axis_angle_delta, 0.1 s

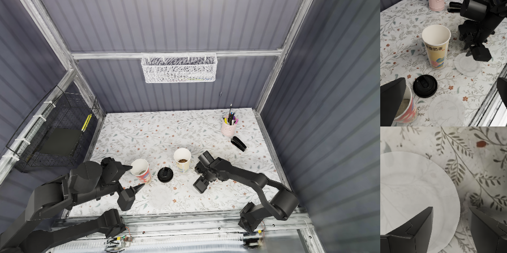R 217 -121 25, 22 23 -95, 73 -68 0, 32. L 110 156 325, 50 -62 -60, -77 -64 1, 84. Camera -129 -42 898, 63 -1 -78, -2 -100 -1

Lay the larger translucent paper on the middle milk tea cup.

right position: 0.0 0.0 -0.5; rotation: 0.42 0.77 -0.47 0.1; gripper: 3.3
left position: 0.0 0.0 0.0; rotation: -0.97 -0.22 0.14 0.1
